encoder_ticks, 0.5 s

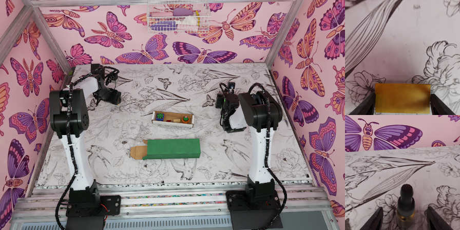R joints 7 129 49 65 14 4, 515 -287 29, 95 -14 -28, -15 -99 -1, 55. L joints 1 130 97 -36 7 20, 511 293 14, 35 -12 -93, -34 -94 0, 71. Camera -156 9 877, 54 -2 -84, -4 -100 0
2124,3517,2600,2785,2210,2099,55,2060,3529,3147,1639,2125,2276,71

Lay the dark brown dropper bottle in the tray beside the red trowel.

2124,3518,2602,2780,2206,2093,54,2061,3533,3154,1627,2123,2277,64
